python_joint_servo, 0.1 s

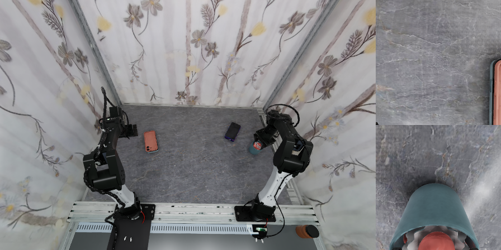R joints -15 116 97 -72 -1 49, 372 -403 84, -3 1 -100, -90 -44 2, 53. L joints 16 97 76 -46 0 0, 384 409 129, 39 11 -92, 26 -96 0, 95. Camera -109 72 891, 60 -3 -80, 1 -100 4
right.servo_j([-0.266, 2.032, 1.695, -1.251, -0.009, 0.856])
right.gripper.move(0.053)
left.servo_j([0.276, 1.691, 1.333, -0.807, 0.009, 0.002])
left.gripper.move(0.095)

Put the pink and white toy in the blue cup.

right.servo_j([-0.257, 2.006, 1.706, -1.234, 0.056, 0.891])
right.gripper.move(0.068)
